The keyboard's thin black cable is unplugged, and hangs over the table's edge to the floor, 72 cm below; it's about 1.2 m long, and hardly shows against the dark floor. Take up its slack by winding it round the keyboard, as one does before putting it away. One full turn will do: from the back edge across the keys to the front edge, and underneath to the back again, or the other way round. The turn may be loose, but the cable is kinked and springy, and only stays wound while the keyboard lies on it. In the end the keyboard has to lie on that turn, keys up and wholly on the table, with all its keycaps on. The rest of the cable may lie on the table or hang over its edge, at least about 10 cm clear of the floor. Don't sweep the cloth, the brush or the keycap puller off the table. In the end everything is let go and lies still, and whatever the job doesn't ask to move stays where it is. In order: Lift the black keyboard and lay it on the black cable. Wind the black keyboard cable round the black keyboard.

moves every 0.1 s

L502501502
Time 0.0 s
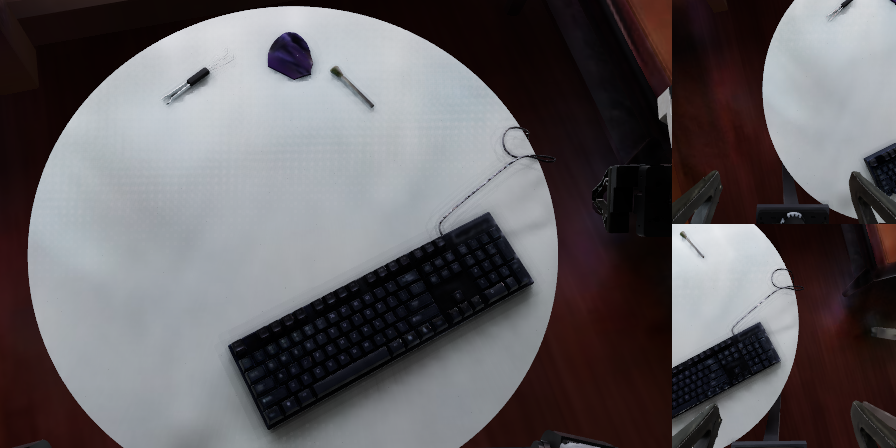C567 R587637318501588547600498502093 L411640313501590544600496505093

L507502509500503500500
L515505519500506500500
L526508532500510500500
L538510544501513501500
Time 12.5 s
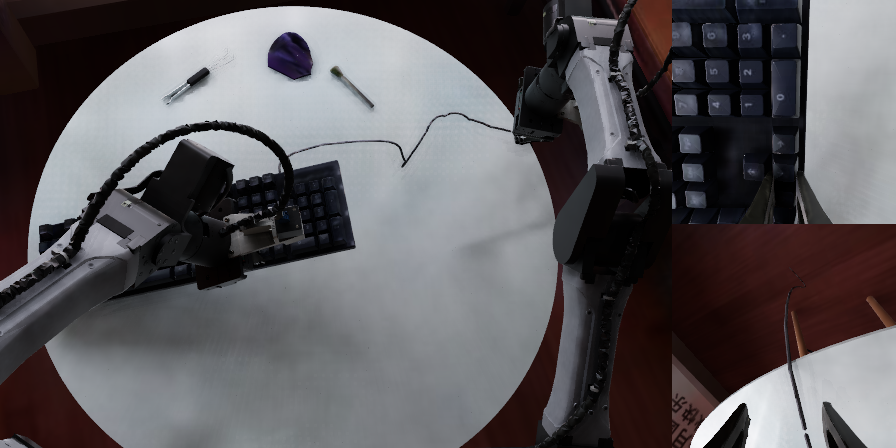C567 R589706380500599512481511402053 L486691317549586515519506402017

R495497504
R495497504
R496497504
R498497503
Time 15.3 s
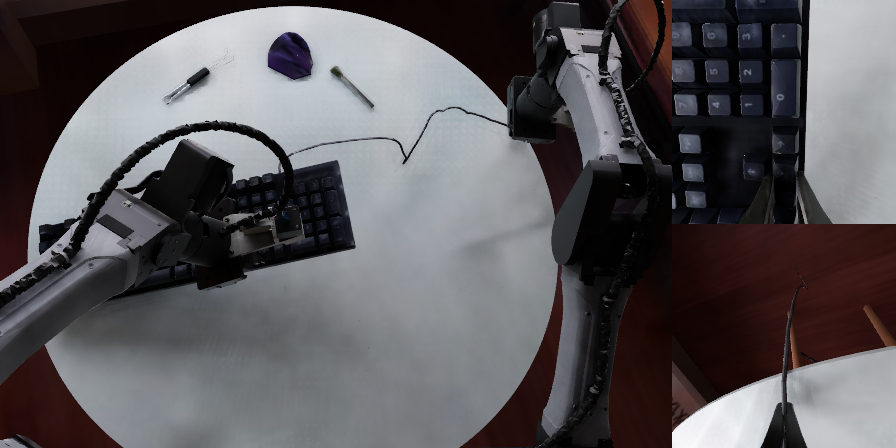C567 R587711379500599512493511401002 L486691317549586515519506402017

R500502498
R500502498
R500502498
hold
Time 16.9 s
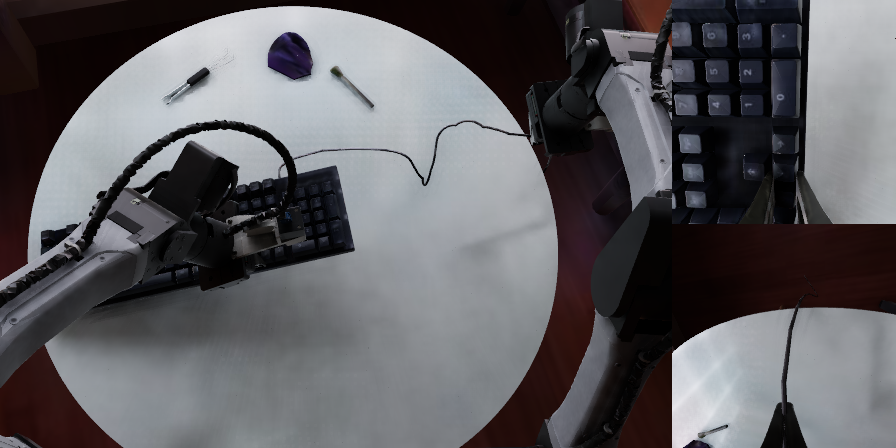C567 R586687362499599516515516402002 L486694317547587512520503402017

R502449472507490502499 L509499510503499502490
R500450470507490502499 L512498512503499502490
R498451469507490502499 L513497514504498502490
R496454467507491503499 L513497516504498502490
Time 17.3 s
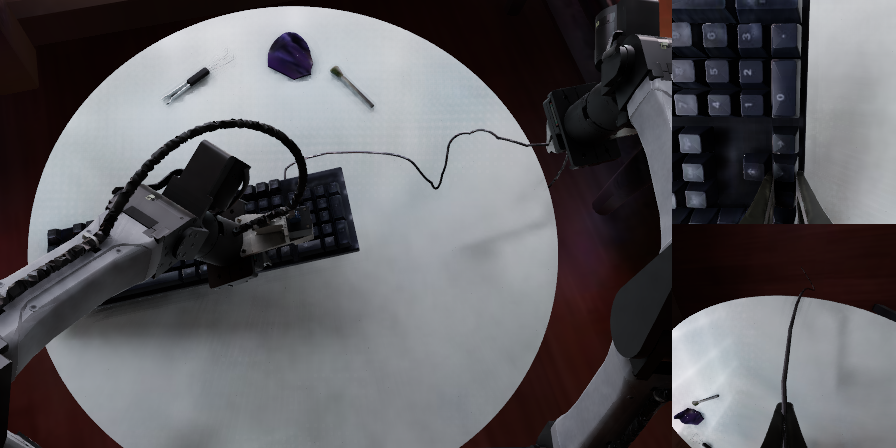C567 R586676353496598519524519405002 L489697318546588511520502402017

R491457465506491504499 L515498519504497502490
R486460464506492504499 L516499522503496502490
R482463464505492504499 L518500524503495502490
R476471465505491505499 L524500529503494502490
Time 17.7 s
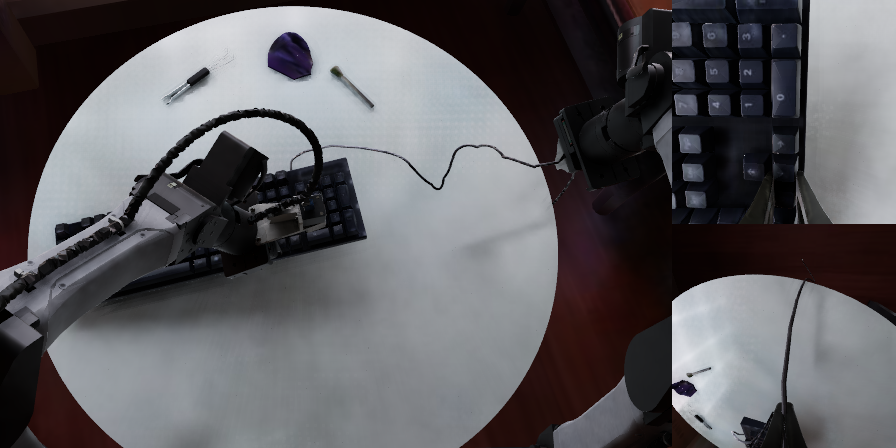C567 R584667342491598520529522407002 L492700323542590513524503403017

R472479466504489506499 L529500535503494502490
R469486468504489507499 L530499536503493502490
R468492473503488507499 L530498536503493501490
R468495478503489507499 L529498534502492501490
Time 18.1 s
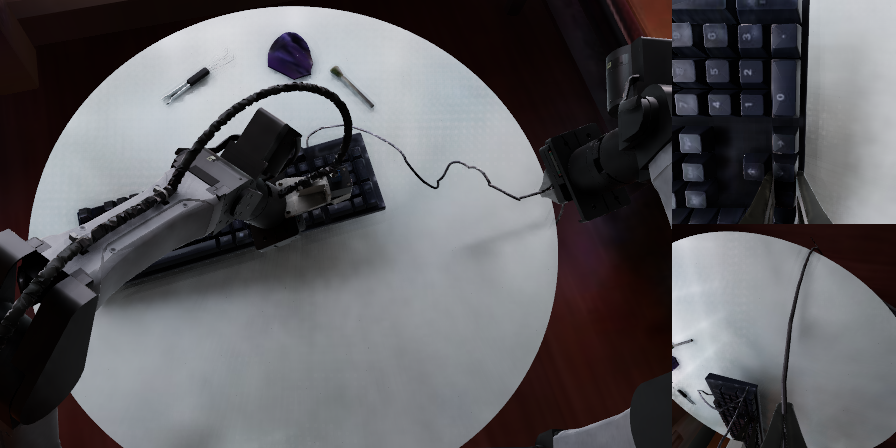C567 R576667331485597517538522410002 L500702335540590517529505405017

R467497482504489508499 L529498535501492501490
R463500484505488509499 L528496535501491500490
R460500485506488510499 L527492533501491499490
R457500486507487510499 L525490530501491499490
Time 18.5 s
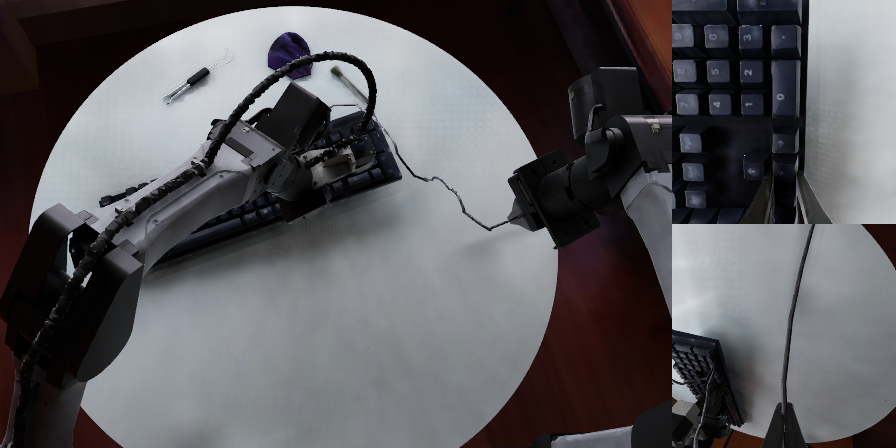C567 R565672324477597512546522414002 L508703346538590520537505407017

R456501489507487511499 L524487527502492498490
R455503490508488512499 L521485523502492497490
R456504492508488512499 L518484520502492497490
R456506491508488513499 L514481515503493496490
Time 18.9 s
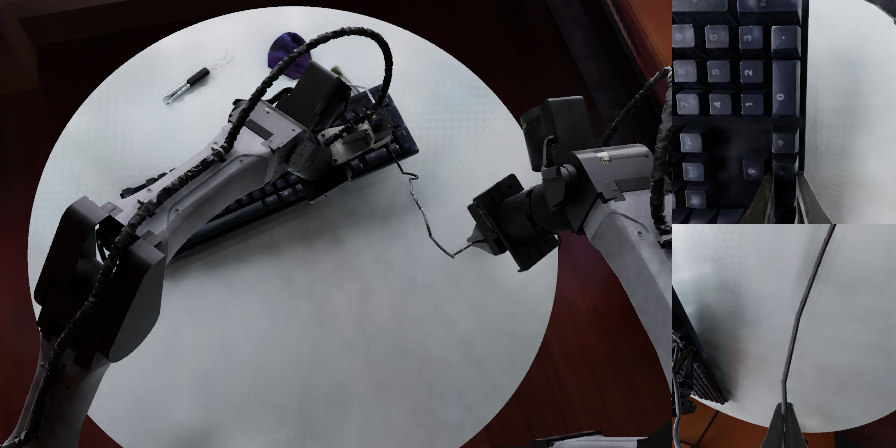C567 R553678319469594509555526421002 L514700353540589523542505409017

R456506491509488515499 L513478510504494495490
R457508491508488516499 L511476506504495495490
R458509490509488516499 L511466503506496491490
R458511490509487517499 L511456500508497487490
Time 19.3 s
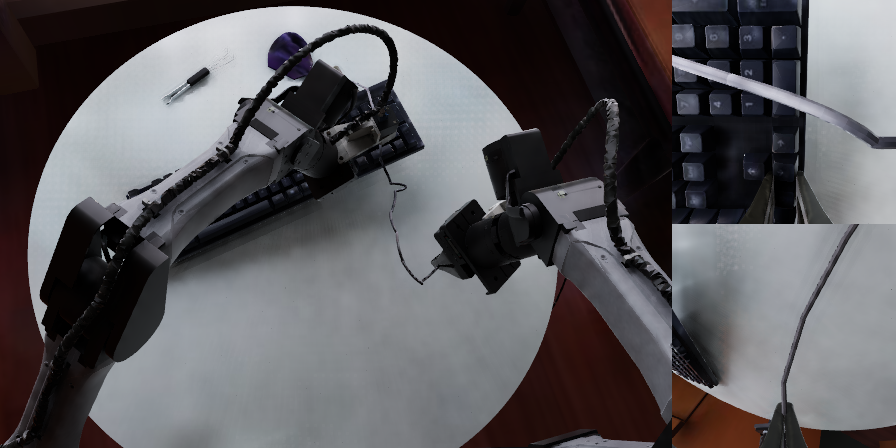C567 R543687315459591507561534428002 L516700353541588524543505410017

R460511490510487518499 L512448498509498484490
R464511494511485519499 L512436493510499480490
R468511499514483521499 L513430492511500477490
R473504503514485519499 L512433494511501478490
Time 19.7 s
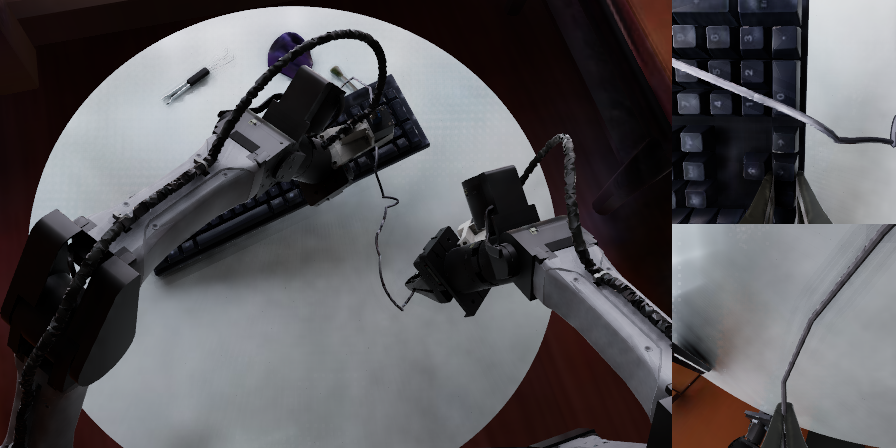C567 R536695310449586506564543436002 L516693349548583527542505409017

R477504509514484518499 L510431491512502476490
R481504515514484518499 L507431488513504475490
R485505516513485517499 L505431487513506475490
R487505518513485518499 L503432483510508474490
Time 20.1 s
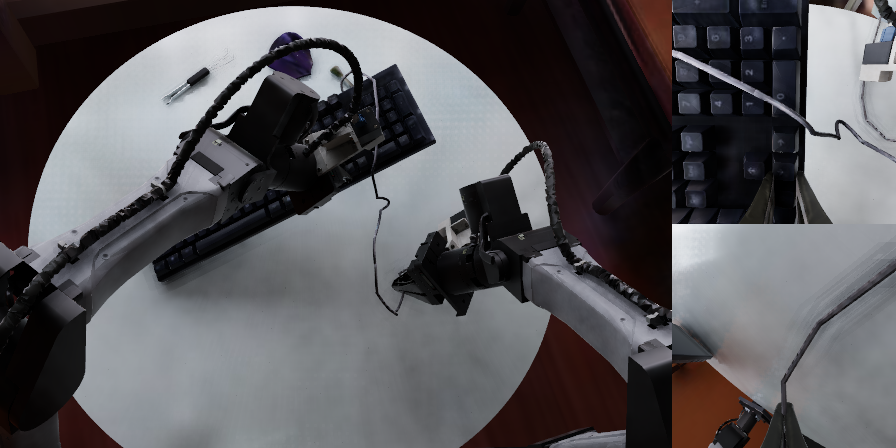C567 R532701312437577504565556449002 L514680343562572530539504408017

R487501521514484518499 L501436480509510475490
R487499523515485518499 L501439477509512476490
R484495532517485518499 L500442470507516476490
R481491543521486519499 L499444465506520476490
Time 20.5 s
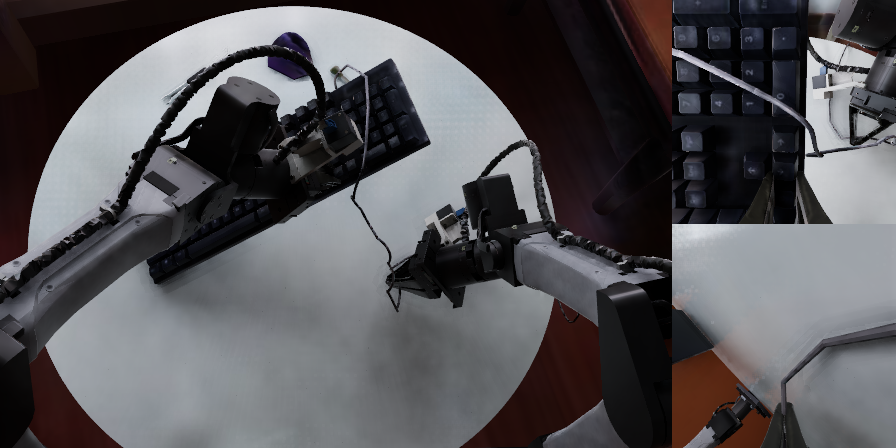C567 R530707316427569501563567460002 L510671337573562528534503406017

R482488542521488517499 L501449468505520478490
R486486545519490514499 L506456466505521481490
R490485548517492511499 L511464463506522485490
R492486554516493509499 L512467458507523487490
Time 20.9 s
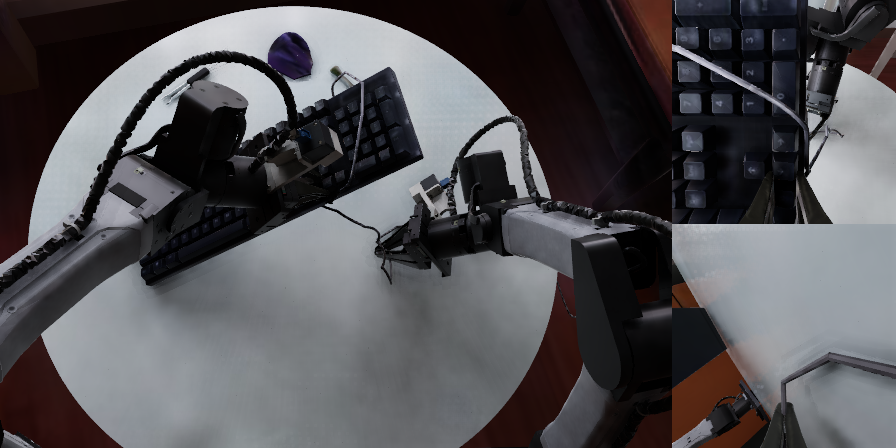C567 R526708329421561503558577473002 L507667330579557521525501403017

R498487553513494506499 L515472457507525490490
R502488549510495505499 L517477459506525492490
R506489547507496503499 L519482460506525495490
R507491542505496502499 L524490458505526498490
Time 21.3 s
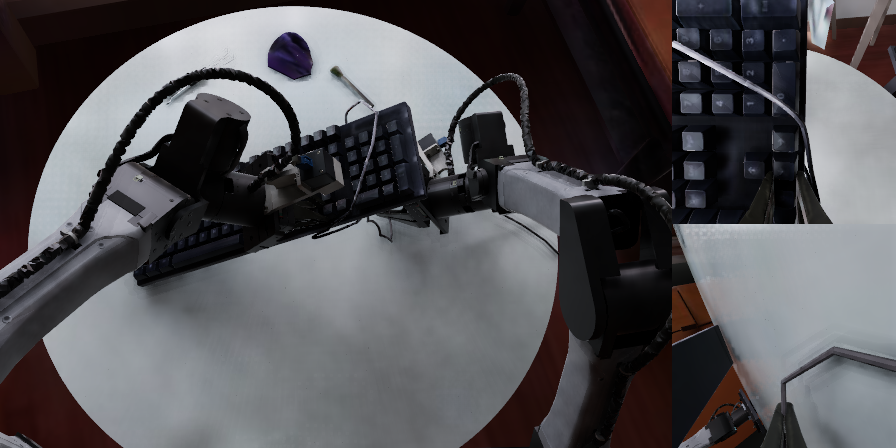C567 R527707345420560505558579482002 L508669322580559509511500401017

R508493538504496500499 L527498458504526502490
R506493527503497500499 L525498466504522502490
R505494519502498497499 L523506474505518505490
R504496513501499494499 L522512478506514507490
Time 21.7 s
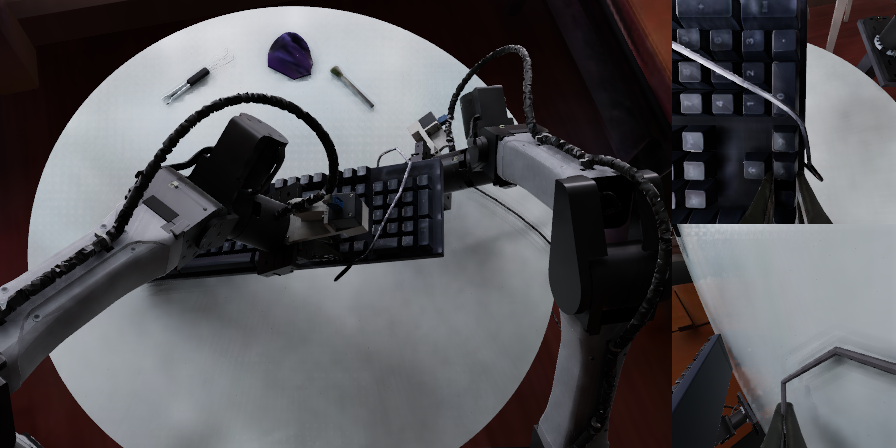C567 R528707352421562503560578483002 L513676312574567495495499400017

R504497514502499492499 L525517480507513508490
R503498514502499491499 L525522483508511510490
R503498511502499490499 L524524487508510511490
R502498510502500490499 L523525490508509511490
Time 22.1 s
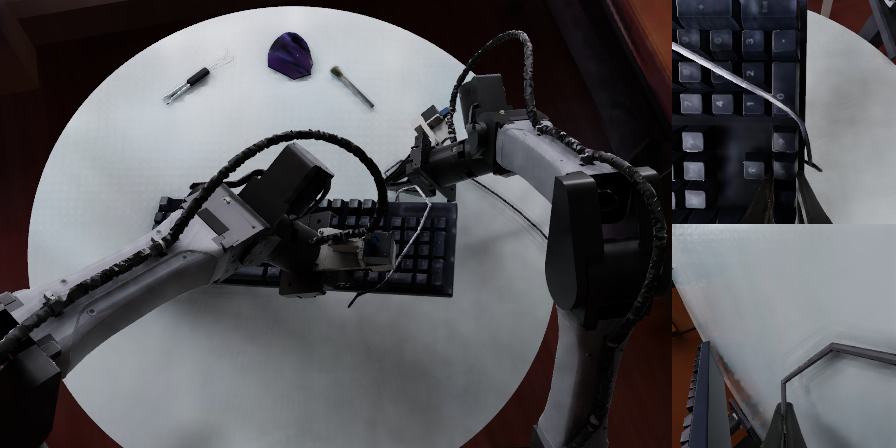C567 R530708354428569502568571482002 L518687307562578492487500401017

R499498509502500491499 L521527492508508511490
R497498509503500492499 L518529493508507511490
R496497509503500493499 L516527495507506510490
R496496508502500496499 L514518497507505507490
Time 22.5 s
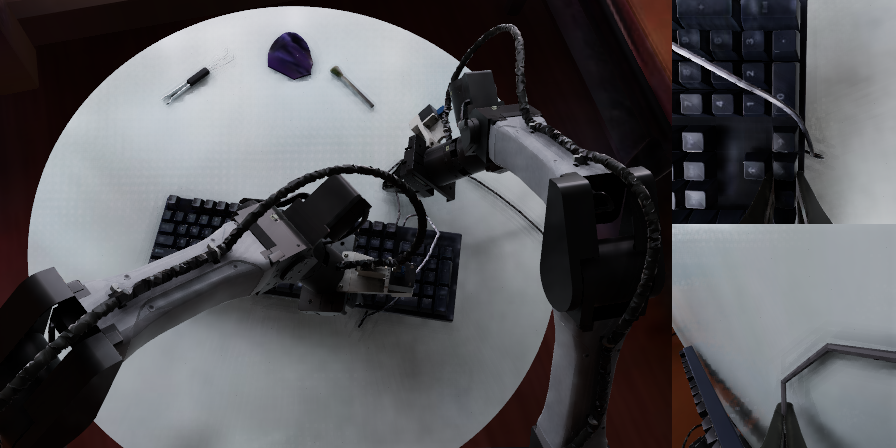C567 R530710354435576502574564483002 L521700305550587493483502401017

R495494508502501497499 L513514499506505505490
R494493509 L513510499505505504490
R492491509502501500499 L512511500505504504490
R491490509 L510510499504504504490
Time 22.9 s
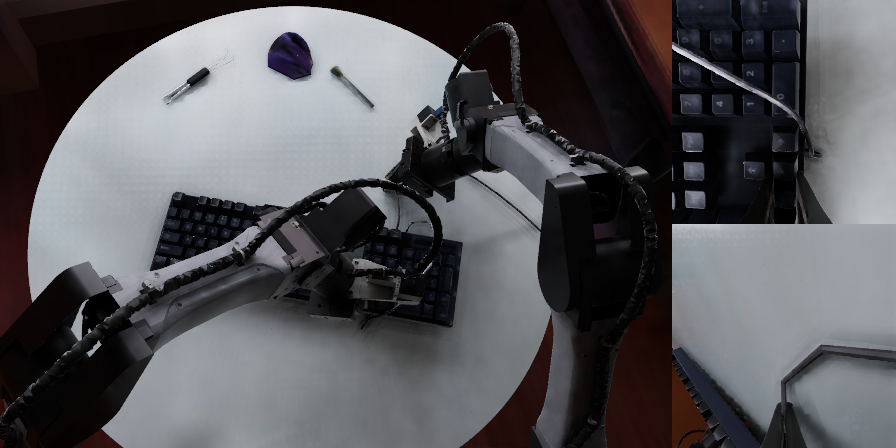C567 R531711354438579501577561482002 L523705305545589495482504402017

R491490509502501501499 L509508497504503504490
R490490509 L507508496503503504490
R490490508502501501499 L506509495502503504490
R490490508 L505510495502503504490
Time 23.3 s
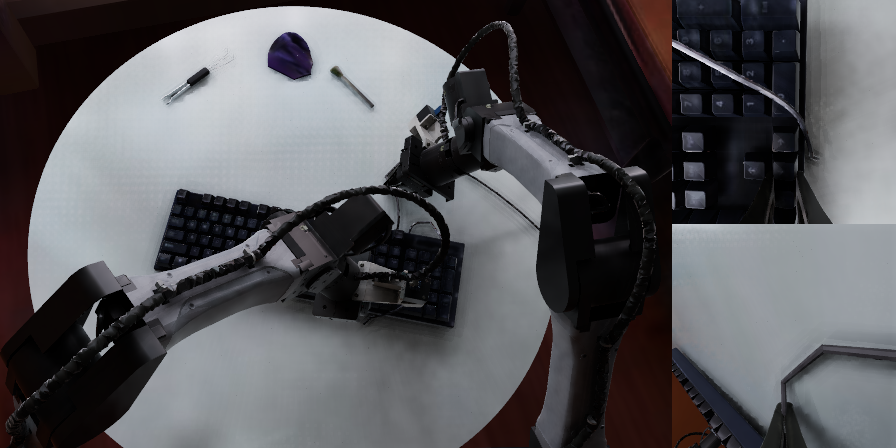C567 R531711354439580501578560482002 L524707306543590497481506402017

R489490508 L505511495501503505490
R489490508 L504511494501503505490
R490491508502500502499 L503510494501503504490
R492492507502500503499 L501508493500503504490
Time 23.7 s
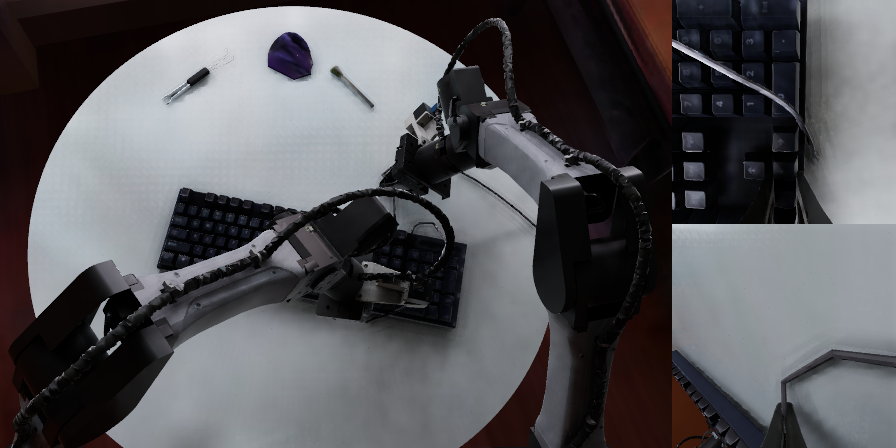C567 R529710355440580502579559482002 L525708306542591498481507402017

R495493505502500503499 L501508493500503504490
R497494503501500503499 L501508492500503504490
R497494503502500503499 L501508492499503504490
R497494503502500503499 L500508492499503504490
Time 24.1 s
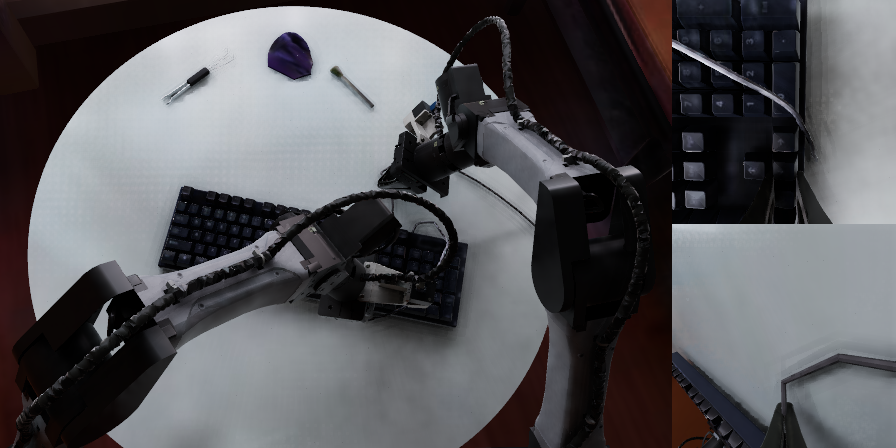C567 R529710355440580502579559482002 L525708306541591499481508402017

R497494502 L499507492499502503490
R498495502 L498506492499502502490
R498495501 L497506493498502502490
R499496501 L497506493498502502490
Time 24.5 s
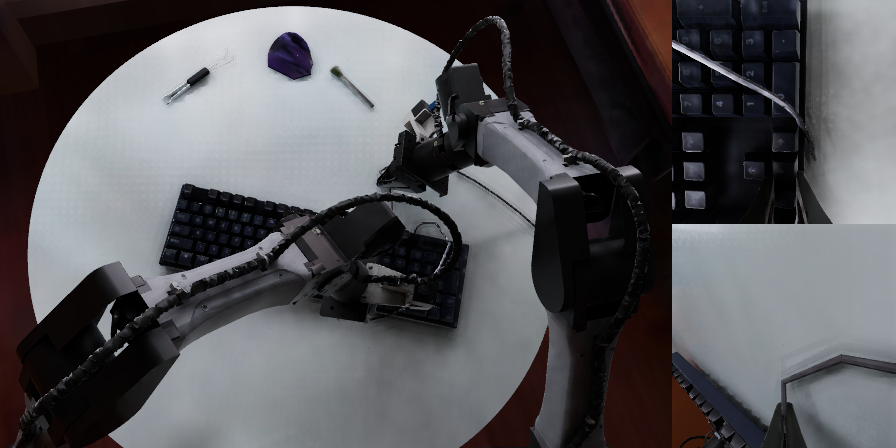C567 R528710356439579502578560482002 L526709306540592500480509402017

R499496501 L497505493497501501490
R499496501 L497505493497501501490
R500497501 L497505493497501501490
R500497501 L497505493497501501490
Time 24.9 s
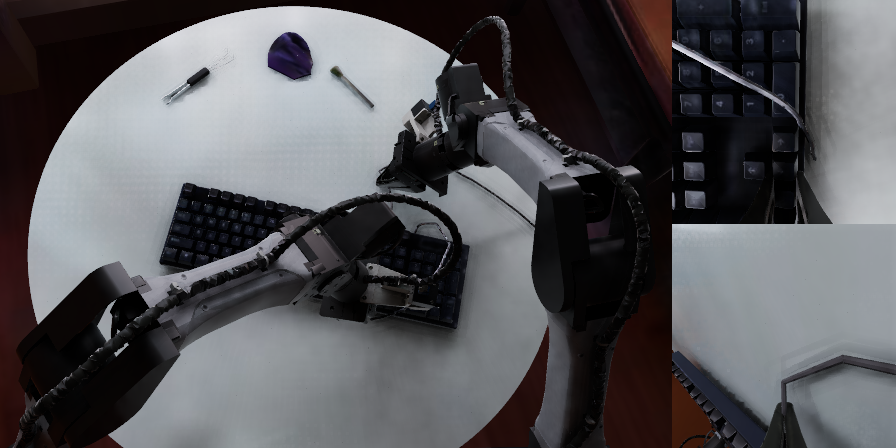C567 R528709356439579503578561482002 L526709306540592500480509403017

R500497500 L497505494497501501490
R500497500 L497505494497501501490
R501497500 L497505494497501501490
R501497500 L497505494497501501490
